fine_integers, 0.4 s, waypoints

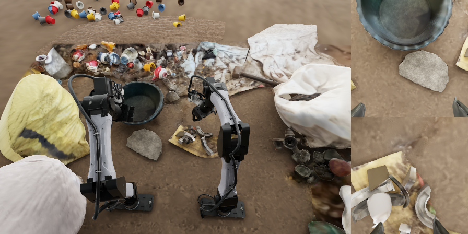R 405 -85 141, 7 29 -95, 69 -70 -17, 48. L 280 253 306, 47 0 -88, 1 -100 1, 92. Camera -164 -3 964, 56 3 -82, 7 -100 0
40538,-8515,14128,-26757,-10568,-2491,4849,27965,25335,30555,30430,167,7658,9180

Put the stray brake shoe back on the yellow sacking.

37913,-11581,13558,-26502,-13731,-1953,4700,27980,25333,30576,30425,161,7678,9180
